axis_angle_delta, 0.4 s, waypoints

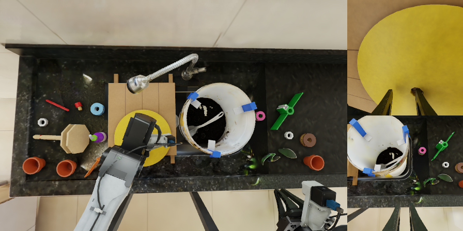R 288 -322 259, 57 0 -82, -1 -100 0, 16. L 444 62 90, 25 -3 -97, -97 1 -25, 36. Camera 459 -10 692, 8 -7 -99, -1 -100 6

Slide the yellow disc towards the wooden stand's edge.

right position: 0.0 0.0 0.0; rotation: 0.10 -0.31 0.95 0.8; gripper: 1.5
left position: -0.8 -0.3 3.6; rotation: 0.23 0.64 0.73 0.8; gripper: 3.7
